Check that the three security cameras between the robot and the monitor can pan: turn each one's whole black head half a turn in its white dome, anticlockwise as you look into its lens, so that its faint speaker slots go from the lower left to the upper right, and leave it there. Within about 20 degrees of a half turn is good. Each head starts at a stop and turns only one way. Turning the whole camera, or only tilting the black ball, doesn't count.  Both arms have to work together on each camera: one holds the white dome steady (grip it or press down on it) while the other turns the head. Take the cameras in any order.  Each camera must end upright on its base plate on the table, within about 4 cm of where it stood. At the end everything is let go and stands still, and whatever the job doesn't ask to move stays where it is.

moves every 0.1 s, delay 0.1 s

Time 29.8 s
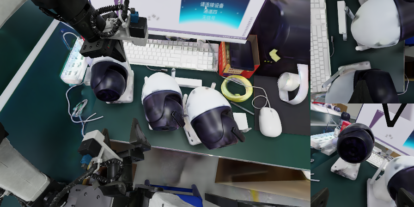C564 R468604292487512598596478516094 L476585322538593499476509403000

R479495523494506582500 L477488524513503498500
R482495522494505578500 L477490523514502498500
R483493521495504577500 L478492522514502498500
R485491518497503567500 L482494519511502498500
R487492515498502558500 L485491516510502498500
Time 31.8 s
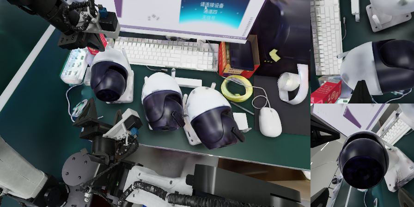C564 R460604304486506599553585502094 L462587332537592509477519405000

L500497500
L500498499
L500498499
L500498499
L500498499
L500498499
L500498499
L501498499
L500498499
L500498499
L501498499
L501498499
R498500506500499499500 L500502499500499500507
R495500512500498498500 L500507499500498500500
R496501516500499499500 L500510500
R498501518500501500500 L500514500
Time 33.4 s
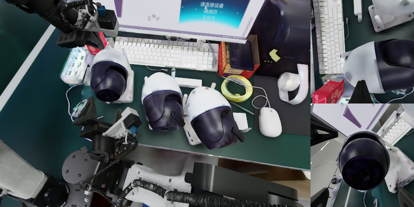C564 R460604306486506599554584503094 L461586332538592512477522405000

R500501515 L500516501498498500500
R499500512500501500500 L500517501497498500500
R499500510 L500516500497498500500
R499500509500501500500 L500514500498498500500
R500501507 L499515498498498500500
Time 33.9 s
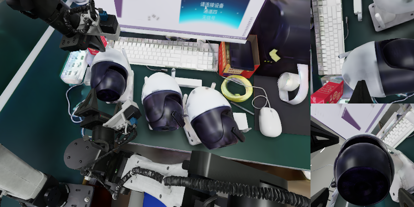C564 R460604311489505599553585502094 L462589333538592512477522405000

R500501506 L498515497498498500500
R500501504 L497516497498498500500
R500501503 L497516497498498500500
R500501502 L497516497497498500500
R500501501500500499495 L497515497
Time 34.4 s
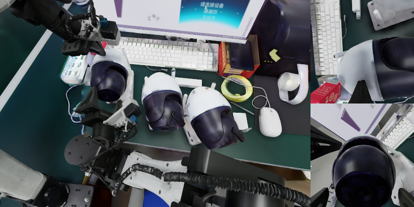C564 R460604313489505599552585501094 L461592332538592512478522405000

R500501501500500499495 L497517497
R500501501500500499494 L497519496497499501500
R500501501500500500494 L497518496496499501500
R500500501500500500494 L498518496495499502500
R499500500500500500494 L498518495494499502500
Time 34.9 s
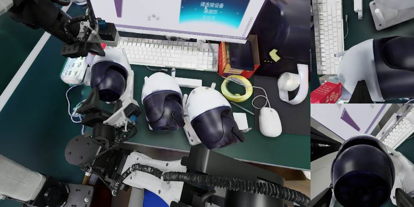C564 R460605313490505599553585501083 L460592332539591515479525406000

R499499500500500500494 L498518495494499502500
R499500500500500500494 L498518495494499502500
R500500500500500500494 L498518495495499502500
R500500500500500500494 L498518495494500502500
R500500500500500500495 L498517496494500502500
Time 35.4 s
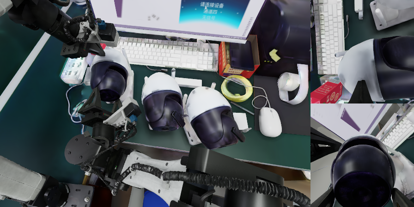C564 R460604313490505599553585501076 L460592332540590516479526406000

R500500499500500500495 L498517497494500502500
R500500500500500500507 L498517497494499502500
R500501500500499487500 L499519497494499502500
R500502500501499474500 L500522497494500502500
R501502500502498453500 L500522496494500503500
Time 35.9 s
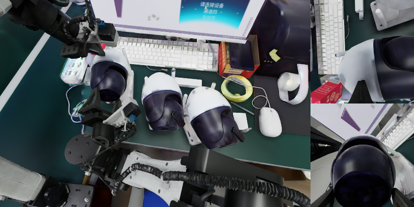C564 R460604313490505599559580502076 L460592332540590517479527406000

R501502500503498438500 L500522496493500503500
R502502500503497428500 L499522496493499503500
R502502500503497424500 L498522496493499503500
R502502500503497421500 L498522496493499503500
R503502500504497420500 L499522496492499504500
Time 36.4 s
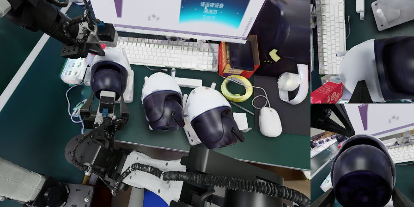C564 R460604313493508599599514506076 L460592333541590518479528406000

R503502500504497419500 L499522496492499504500
R503502500503497419500 L499522496492499504500
R503501500503497419500 L499521497493499504500
R503501500503496419500 L499521497493499504500
R503501500503496419500 L499521497493499504500
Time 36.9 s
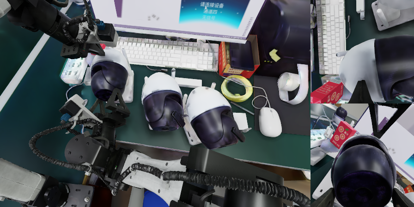C564 R460604313497508600567426508076 L460592333541590518479528406000

R503501500503496419500 L499521496492499504500
R503500500503496419500 L499522496492499504500
R503500500503496418500 L499521496493499504500
R503500500503496427500 L499521497493499504500
R503500500502497436500 L499521496493499504500
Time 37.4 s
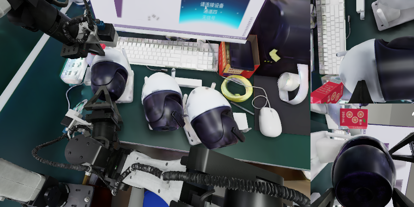C564 R460604313499504600479402504076 L460592333541590518479528406000

R503500500501497457500 L499521496492499504500
R503501500500498474500 L499521496492499504500
R503501500500498486500 L499521496493499504500
R503501500499499492500 L499521496493499504500
R503501500499499496500 L499521496493499504500
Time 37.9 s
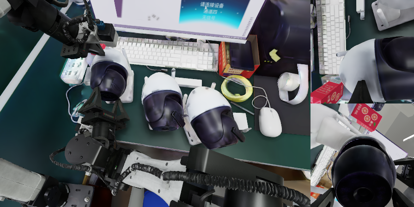C564 R460604313499502600446416501076 L460592333541590518479528406000

R503501500 L499521496492499504500
R503501500 L499521496492499504500
R503501500 L499521496492499504500
R503501500 L499521496493499504500
R503501500 L499521496493499504500
R503501500 L499521496493499504500
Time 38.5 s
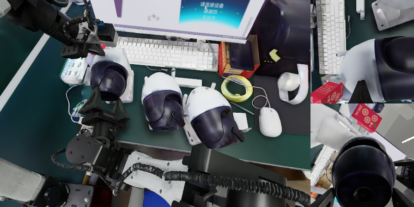C564 R460604313497503600445417501076 L460592333541590518479528406000

R503501500 L499521496492499504500
R503501500 L499521496492499504500
R502501500 L499521496492499504500
R502501500 L499521496493499504500
L499521496493499504500
R500498499500500500518 L498518496496500502490
